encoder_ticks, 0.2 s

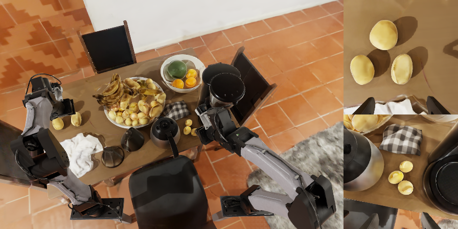R joints 32 70 51 -31 1 1, 286 -131 151, 55 33 -77, 51 -86 -1, 53. L joints 24 103 86 -50 5 8, 394 477 129, 37 9 -92, 26 -97 1, 64. Camera -103 4 934, 51 -1 -86, -2 -100 0
2407,2845,2629,1697,2063,2060,53,2324,3224,3031,1482,2100,2137,64

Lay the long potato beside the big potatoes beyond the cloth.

2407,2845,2629,1697,2063,2060,53,2324,3209,3046,1473,2104,2141,63
